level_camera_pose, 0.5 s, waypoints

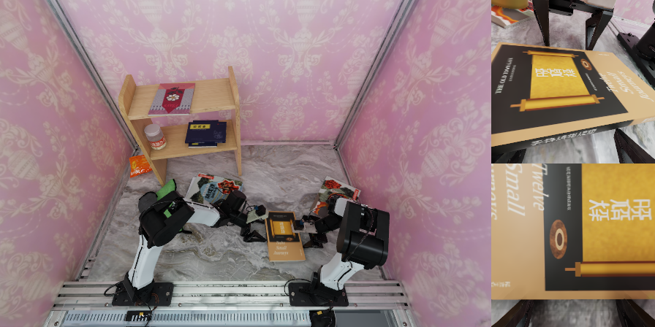R 230 871 328, -56 83 -4, -7 1 100, 77. L 72 861 348, 86 45 -24, -14 -25 -96, 86. Camera 885, 0 77 64, 100 0 0
R558718332444583496493501600077 L518715337586545476486475404086

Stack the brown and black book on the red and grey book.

R555721329442581491490504599076 L516715335582542462471474408086
